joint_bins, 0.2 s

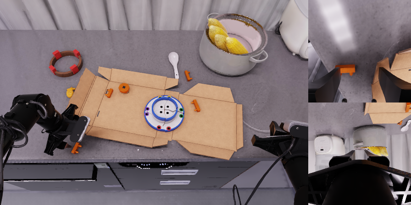R joints -15 32 -31 10 31 -9, 221 -339 197, 89 -17 -43, 20 98 3, 17. L joints -4 88 -59 -5 64 107, 273 260 48, 6 -10 -99, 94 -33 9, 61. Camera -8 -2 711, 52 -2 -85, -3 -100 0

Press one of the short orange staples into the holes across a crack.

129 128 128 123 128 132 49 128 128 128 128 128 128 184
